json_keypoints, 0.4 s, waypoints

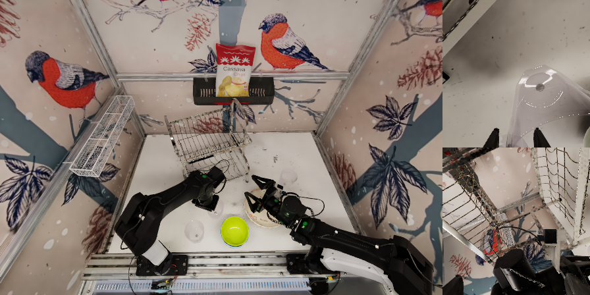R 242 -57 225, 76 64 -8, -30 24 -92, 90. L 219 129 76, 3 -2 -100, -34 -94 0, 30. Camera -111 62 898, 64 0 -77, -1 -100 -1
{"right": {"points": [150.3, -134.0, 234.5, 258.0, -69.8, 275.4, 225.2, -43.8, 174.0]}, "left": {"points": [215.0, 130.7, 196.4, 210.7, 105.6, 76.5, 227.6, 152.1, 76.4]}}

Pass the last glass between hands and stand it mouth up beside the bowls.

{"right": {"points": [150.0, -133.7, 234.5, 257.9, -69.6, 275.5, 224.9, -43.4, 173.9]}, "left": {"points": [196.1, 144.6, 230.2, 189.9, 118.5, 110.6, 202.7, 167.2, 109.9]}}
